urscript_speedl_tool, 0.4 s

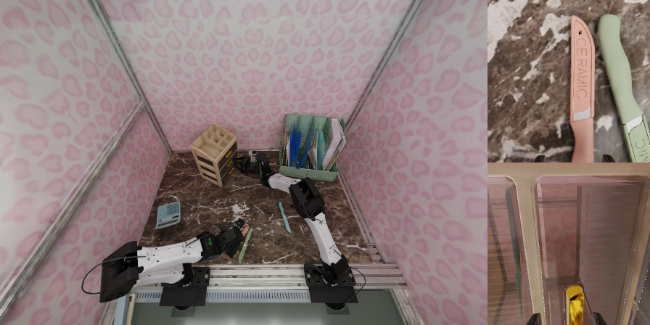R -63 756 623, -86 16 49, 13 99 -8, 33. L -65 850 227, 27 89 37, 79 2 -61, 38. Camera 898, -2 77 63, 100 2 0

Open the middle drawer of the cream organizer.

speedl(in_tool([-0.003, -0.008, 0.046, -0.01, -0.01, 0.00]), a=5) # right
rq_move(165) # right
speedl(in_tool([-0.026, -0.003, 0.055, 0.03, 0.03, -0.01]), a=5) # left
rq_move(154) # left
